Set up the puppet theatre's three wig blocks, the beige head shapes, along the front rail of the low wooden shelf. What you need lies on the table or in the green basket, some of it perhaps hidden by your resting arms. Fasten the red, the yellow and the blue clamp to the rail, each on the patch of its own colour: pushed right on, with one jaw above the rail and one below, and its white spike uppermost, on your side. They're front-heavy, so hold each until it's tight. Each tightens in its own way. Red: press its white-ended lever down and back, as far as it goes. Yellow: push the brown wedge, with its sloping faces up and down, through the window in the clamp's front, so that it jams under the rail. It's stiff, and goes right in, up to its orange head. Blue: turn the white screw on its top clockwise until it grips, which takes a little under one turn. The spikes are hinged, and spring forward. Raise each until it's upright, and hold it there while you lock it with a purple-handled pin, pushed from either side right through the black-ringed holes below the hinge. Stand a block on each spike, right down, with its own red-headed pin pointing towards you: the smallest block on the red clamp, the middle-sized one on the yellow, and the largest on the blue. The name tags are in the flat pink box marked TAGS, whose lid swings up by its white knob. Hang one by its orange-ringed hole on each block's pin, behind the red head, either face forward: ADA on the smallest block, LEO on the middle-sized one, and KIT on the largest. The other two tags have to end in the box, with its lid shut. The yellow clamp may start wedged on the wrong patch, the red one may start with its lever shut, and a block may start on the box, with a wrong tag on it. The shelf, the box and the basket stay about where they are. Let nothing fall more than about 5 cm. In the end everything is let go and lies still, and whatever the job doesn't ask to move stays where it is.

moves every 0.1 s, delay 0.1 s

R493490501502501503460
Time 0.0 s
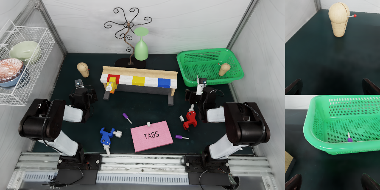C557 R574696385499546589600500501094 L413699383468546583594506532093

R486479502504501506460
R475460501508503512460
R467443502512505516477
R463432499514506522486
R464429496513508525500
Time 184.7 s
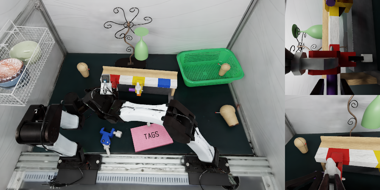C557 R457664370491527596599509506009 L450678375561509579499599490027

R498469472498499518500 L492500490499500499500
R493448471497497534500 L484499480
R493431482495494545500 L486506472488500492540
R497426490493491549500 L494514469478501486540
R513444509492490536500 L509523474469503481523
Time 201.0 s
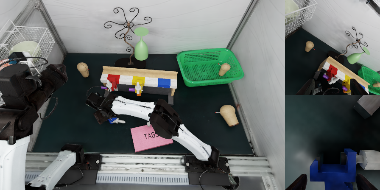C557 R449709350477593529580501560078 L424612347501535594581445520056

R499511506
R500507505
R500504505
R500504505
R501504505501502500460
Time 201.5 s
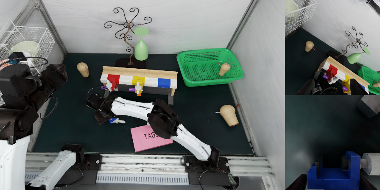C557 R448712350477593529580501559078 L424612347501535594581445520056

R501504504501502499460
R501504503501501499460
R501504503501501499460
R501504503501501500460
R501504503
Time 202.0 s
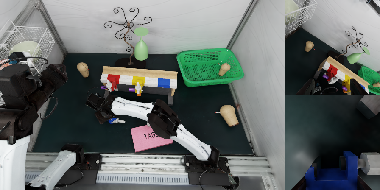C557 R448711351477593530581501559066 L424612347501535594581445520056

R501504503
R501504503
R501504503
R501504502
R501504502
R501504502
R501504502
R501497502
R501489501
R504473500
R507457499500501499490
R519439492499502499490
R528423485498502501490
R542416477496503502490
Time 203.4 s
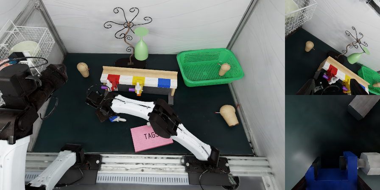C557 R451708352481593530582498557066 L424612347501535594581445520056

R550406475496505504490
R552409477495507505490
R554420479493508505490
R555438479490510503490
R556451478488510502490
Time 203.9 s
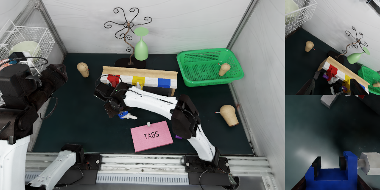C557 R469686347484594529587500549066 L424612347501535594581445520056

R551457478488511502490
R548458478488511502490
R543458479488511503490 L508511503494504503500
R542459479488511503490 L516522506488508506500
R542462477487511503490 L528541507479515514500
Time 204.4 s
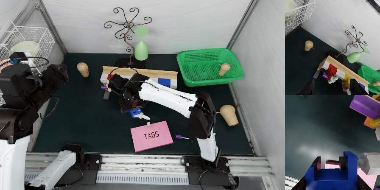C557 R486678346489597521594503533066 L426613348503537593582446518056

R542464476487511502490 L534555505473519522500
R542465474486512502490 L536560496472523529500
R542465473486513502490 L532560488473524534500
R545469473485516501490 L526555481476525537500
R550471475484519498490 L521551477479526540500
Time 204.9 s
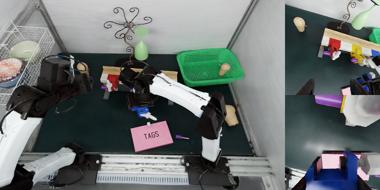C557 R495672344488599511598510520066 L445633348516567572597475501056

R544480480484521497490 L517545475483527542500
R534489482483520497490 L513540474486528543500
R514500483484517499490 L509533475490529543500
R502507485485515501490 L507529477493529544500
R492515488486511501490 L509524480498530544500
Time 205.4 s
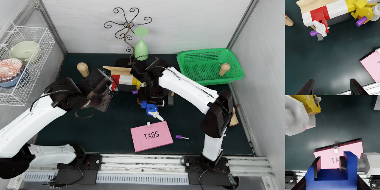C557 R506672346493600502599507493066 L459650339505585552590519461056

R487518491488507501490 L511520483501532544500
R490507490491504502490 L517516488507532543500
R494495488494502503490 L523514492511533542500
R498484485495501504490 L538514494518533539500
R499482484495500504490 L550514496523534536500
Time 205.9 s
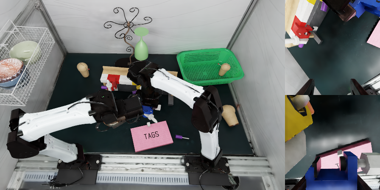C557 R503682348495600495599504484066 L473659330489581557545555430056

R500482483495499504490 L560515494528532529500
R500482483495499504490 L566515492531531523500
R501482484496499503490 L557510490529525516500
R502483487497499503490 L546507491526520511500
R502484491 L525499498519512507500
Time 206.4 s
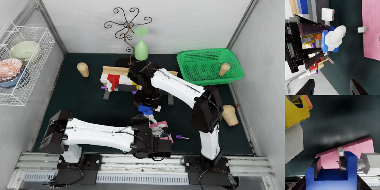C557 R503681346493599492598505482066 L499669322498559581496581441056

R501488494 L510494504513506504500
R501495498 L499492507509502503500
L495494507507501504500
R500504501 L494495506506500505500
R500504501 L493496506506500505500
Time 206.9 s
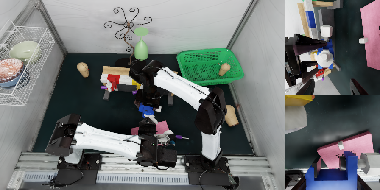C557 R503677344491599491598508483066 L505669320504551586491586450056

R500504501 L494497505505500505500
R500504502 L494499503503500504500
R500503502 L496499502501500503500
R500503502 L497500501
R499503501
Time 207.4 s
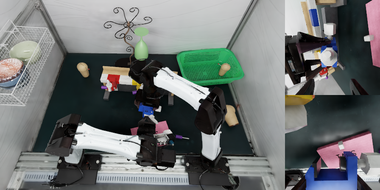C557 R503677344491599491598508483066 L503668321503547588488588454056

R499503501
R500503501
R500503501
R500503500
R501503500
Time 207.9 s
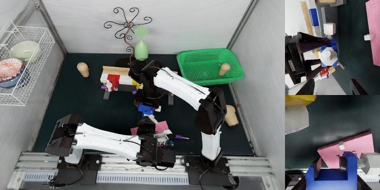C557 R503677344490599491598508483066 L503668322503547588487588454056

R501503500
R501503500
R501503500
R501503500
R501502500
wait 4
L501501504501500501500
L503501509502499503500
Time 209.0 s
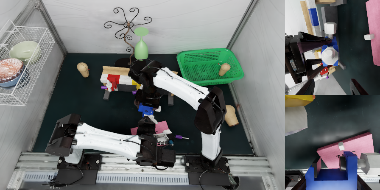C557 R503678344491599491598507483066 L503668322502547588487588454056

L503505516502499502500
L504508520
L505508515
L506506514
L508502512503502498500
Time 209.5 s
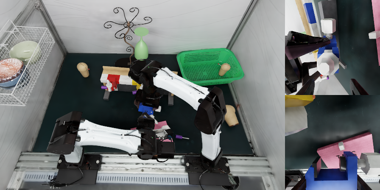C557 R503678344491599491598507483066 L502671328498547588484587453056

L507502514503502498500
L506499513503501497500
L506496510503501496500
L506494509503501495500
L505494508503501496500
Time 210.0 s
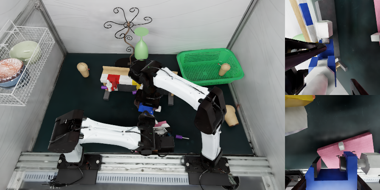C557 R503678344491599491598507483066 L502675332498547588482587453056

L504494509503501496500
L504495510503501496500
L504494508503500496500
L505492505503500496500
L506491502503500495500
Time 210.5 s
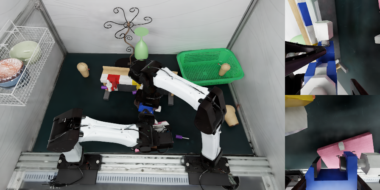C557 R503678344491599491598507483066 L502676335498547588481587454056

L505491502502500496500
L505491501502500496500
L505491501502500496500
L504492501502500496500
L504492501502500496460
L503493501502500497460
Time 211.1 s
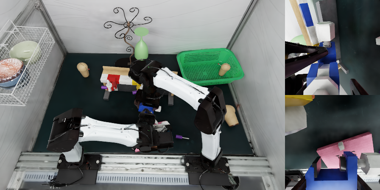C557 R503678344491599491598507483066 L503675335499546589483588455048

L502496500501500498461
L502499499500501500469
L502499499500501500469
L501499499500501500469
hold
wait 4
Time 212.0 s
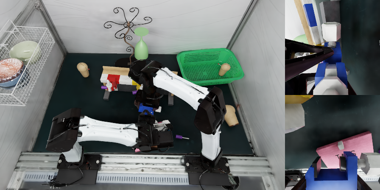C557 R503678343492599490598507483066 L503674335500545589485588456032

hold
R498500501
R498500501
R498500502
R498500501
R498500502
R498500502
R498500501
R499500501
R499500501501500500514
R500500501501500500514
R500500501501500500512
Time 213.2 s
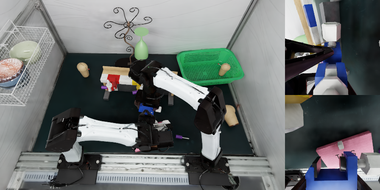C557 R503678344491599491598507483072 L503674335500545589484588455032

R502500498
R503500496 L500502501
R503499496 L500502501
R503500496 L500502500
R503500496
R504486498
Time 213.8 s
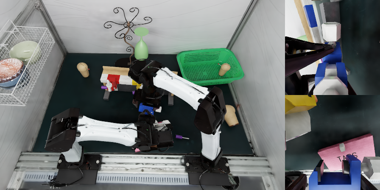C557 R503678345491599492598508483078 L503673335501545589484588455032

R505472501 L500502501
R507462513503489502500 L500502501
R511464523506478504500
R518480532509466502500
R521492538512458501500
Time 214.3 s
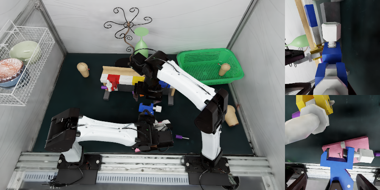C557 R504664348486599498599514495078 L503673335501545589485588455032

R520498542516452499472 L505503503500497493490
R518499544519448499472 L509503507501493486490
R516495547521446499484 L517505512501488473490
R516492549523445499500 L524505518502484463490
R518489550525446497500 L529502524502481454490
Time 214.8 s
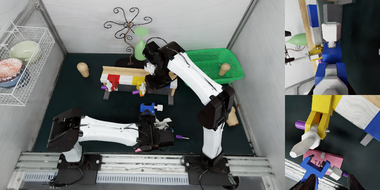C557 R514662362486599507586509550051 L505675337501545589500589455032

R519487550526446495500 L533498526503479448490
R521484548527446493500 L535494527503479444490
R523481546527447491500 L536493527504479442490
R520481540524454491500 L534492528504480441490
R518481533522461491500 L533492529504480441490
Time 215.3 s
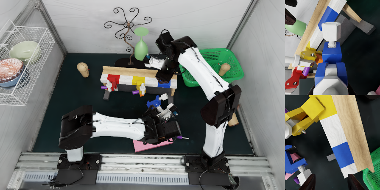C557 R525660377486596523541485590051 L514677345503542591558573464032

R508485522516473495500 L531490531504481441490
R502487515511483498500 L531488531504481440490
R499491509507491500500 L528487528504484447490
R498494507504496502500 L525487524504487453490
R498494506504498502500 L520488516503492467490
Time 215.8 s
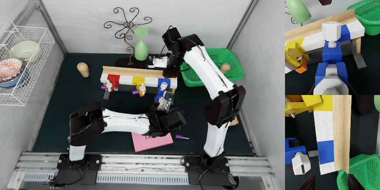C557 R529657383486594531513471595051 L522678355505537593596524485032

R498494506503499503500 L515489510502496479490
R498494505503500503500 L513490506502499487490
R499495503502501503500 L511491505501500492490
R498496501 L510492505501500494490
R498498500 L509493505501501496490
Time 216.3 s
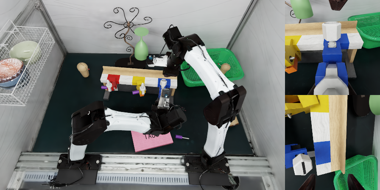C557 R529656384485593534512468594051 L524676357507534594600504491032

L507494504501501496490
R499502499 L504497503
R500503499 L503499502
R500503499 L502500500
R501502500 L502501499
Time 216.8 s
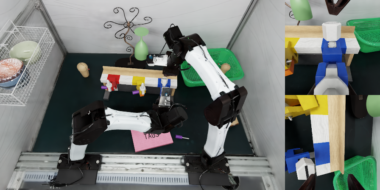C557 R528655384483592534512468594051 L526674358508533594600499492032

R501502500 L502502499
R501502500 L502502499
L502502499
hold
hold
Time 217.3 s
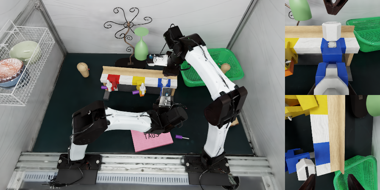C557 R528655384483592534513468594051 L526675358508533594600500491032

hold
hold
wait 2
L500501507500500501490
L500503514
L500503518
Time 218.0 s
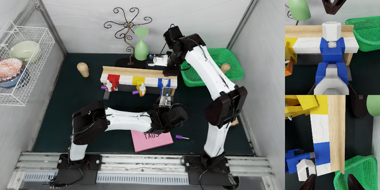C557 R528655384483593534513468594051 L526675359509533594600501490032

L500503519
L501502515
L503502511
L503503507
L503505505
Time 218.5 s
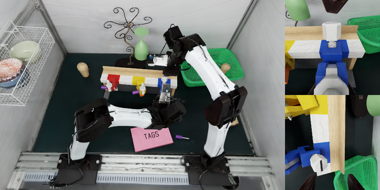C557 R528655384483593534513468594051 L526677365508534594600502491032

L502506505503500500490
L501508505505500500490
L500509508510500500490
L496510509512499500490
L494509508511498501490
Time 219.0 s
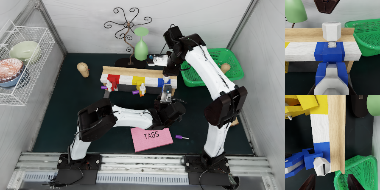C557 R528655384483593534513468594051 L529678366510528596599500490032

L494507510510498501490
L493505511510498501490
L493504510509498501490
L493500508509498501490
L493497507508499500490
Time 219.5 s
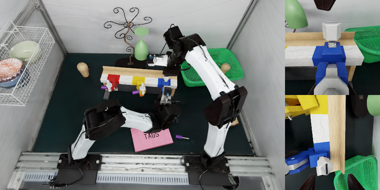C557 R528655384483593534513468594051 L529680369510516598599501490032

L493496505506499500490
L493495505504499499490
L494495505503499498490
L494494505502499497490
L494494505502499496490
